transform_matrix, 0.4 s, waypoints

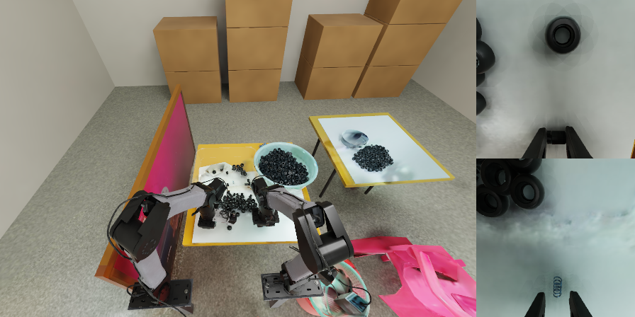R 222 -159 27, 3 0 -100, 2 -100 0, 24. L 239 65 17, -1 -2 -100, -99 17 1, 20. Camera -130 -35 831, 67 -4 -74, -6 -100 0
right matrix: 0.999 0.016 0.034 0.222 0.016 -1.000 0.004 -0.159 0.034 -0.003 -0.999 0.027; gripper: 0.024
left matrix: -0.170 -0.985 -0.012 0.239 -0.985 0.170 -0.025 0.065 0.026 0.007 -1.000 0.017; gripper: 0.020

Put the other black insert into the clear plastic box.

right matrix: 1.000 0.014 0.021 0.224 0.014 -1.000 0.002 -0.159 0.021 -0.002 -1.000 0.015
left gripper: 0.007
